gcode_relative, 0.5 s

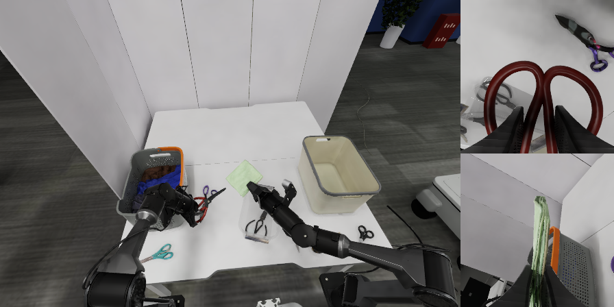R 297 -17 353, 84 53 -10, 15 -41 -90, 7. L 300 194 215, 21 -37 -90, 92 38 6, 25. Camera -94 70 936, 69 -3 -73, -7 -100 -3

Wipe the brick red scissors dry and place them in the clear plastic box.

T1 G91 G1 X0.0 Y0.0 Z0.0 A0.0 B0.0 C0.0 S0.0
T2 G91 G1 X0.4 Y-16.7 Z-2.2 A5.5 B-4.7 C-18.6 S0.0
